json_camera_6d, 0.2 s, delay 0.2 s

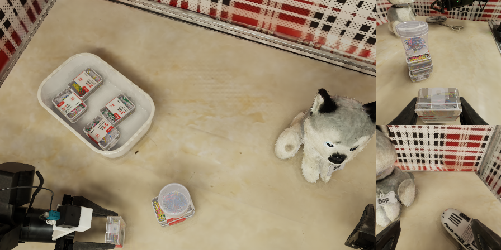R 362 168 657, 35 -74 57, 93 31 -18, 90. L -144 192 693, 95 15 26, -2 90 -43, 49. Camera 782, 0 -41 -91
{"right": {"position": [0.362, 0.168, 0.657], "rotation": [0.039, -0.596, -0.802, 0.934, 0.306, -0.182], "gripper": 0.090}, "left": {"position": [-0.144, 0.192, 0.693], "rotation": [0.303, -0.400, -0.865, -0.024, 0.904, -0.426], "gripper": 0.049}}

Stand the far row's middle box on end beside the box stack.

{"right": {"position": [0.362, 0.168, 0.657], "rotation": [0.039, -0.595, -0.803, 0.934, 0.306, -0.182], "gripper": 0.090}, "left": {"position": [-0.144, 0.196, 0.703], "rotation": [0.307, -0.397, -0.865, -0.023, 0.906, -0.424], "gripper": 0.038}}
